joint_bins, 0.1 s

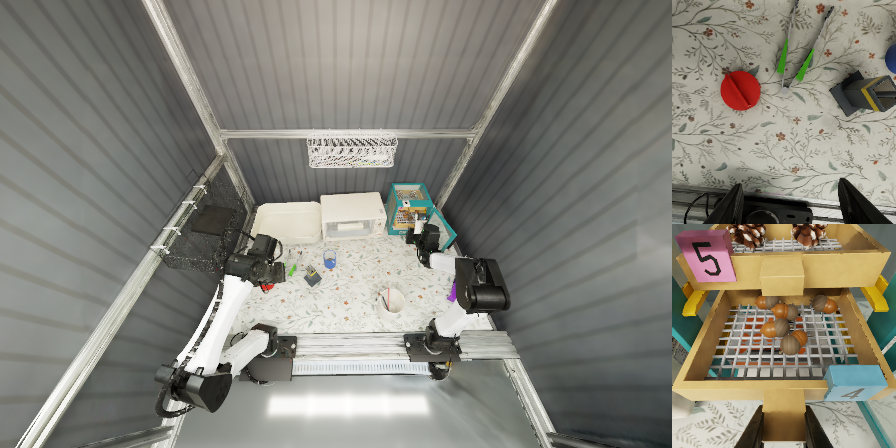R joints -2 96 42 30 -1 0, 463 -320 130, 91 -3 -41, -3 -100 0, 26. L joints -13 58 64 -77 -7 -21, 197 282 205, 33 5 -94, 16 -99 1, 60. Camera -115 49 882, 63 0 -77, -1 -100 -1

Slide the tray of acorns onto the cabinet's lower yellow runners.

128 130 131 127 128 128 0 128 128 128 128 128 128 164
